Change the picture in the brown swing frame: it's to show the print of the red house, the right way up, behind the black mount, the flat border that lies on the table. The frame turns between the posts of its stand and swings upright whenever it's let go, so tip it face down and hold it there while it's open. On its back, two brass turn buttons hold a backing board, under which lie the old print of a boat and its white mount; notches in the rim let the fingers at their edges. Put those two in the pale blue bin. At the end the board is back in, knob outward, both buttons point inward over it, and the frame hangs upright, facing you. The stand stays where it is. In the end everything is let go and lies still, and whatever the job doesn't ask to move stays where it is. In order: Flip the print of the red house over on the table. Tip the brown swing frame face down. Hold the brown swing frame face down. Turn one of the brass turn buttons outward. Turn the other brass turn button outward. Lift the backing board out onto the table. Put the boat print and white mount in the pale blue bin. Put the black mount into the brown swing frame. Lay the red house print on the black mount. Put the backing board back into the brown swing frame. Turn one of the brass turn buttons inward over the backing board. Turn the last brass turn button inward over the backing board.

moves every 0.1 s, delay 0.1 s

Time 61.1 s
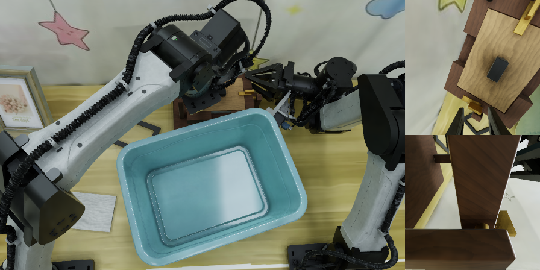C571 R528657339402500519500400500020 L503646326511593534539528412029

R500496501504500500490 L553484503501526479500
R500496501503500500490 L554489502500526479500
R500496501503500500490 L552494501499525481500
R500497501503500500490 L541495500499520484500
R500497501503500500490 L537494500499518485500
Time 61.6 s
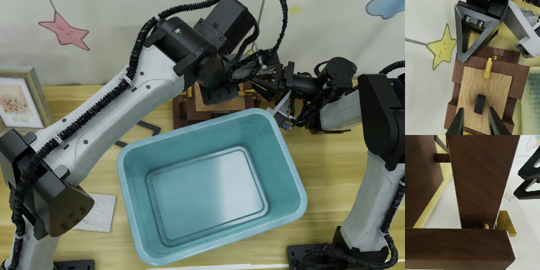C571 R528657339402500519500400499020 L518644327536589527520521404029

R500497501 L533494500499516486500
R500497501 L533493501500515486500
R500497501 L529495500500514488500
R500497501 L522495499500511490500
R500497501 L517497500500508492500
